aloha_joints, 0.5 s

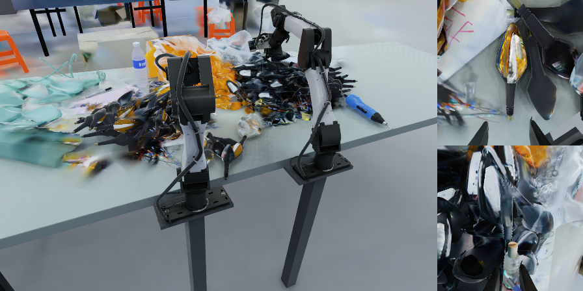R joints -11 130 132 -52 -4 -89, 581 -331 197, 64 -4 -77, 75 -17 64, 18. L joints -13 77 55 -61 5 32, 229 163 100, 11 -11 -99, -71 -71 0, 40. Camera -594 414 678, 74 -32 -59, -39 -92 1
[-0.223, 1.336, 0.952, -1.064, 0.093, 0.558, 0.43, -0.187, 2.275, 2.296, -0.905, -0.066, -1.550, 0.20]

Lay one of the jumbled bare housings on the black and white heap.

[-0.223, 1.336, 0.952, -1.064, 0.093, 0.558, 0.43, -0.187, 2.260, 2.218, -0.847, -0.065, -1.542, 0.00]
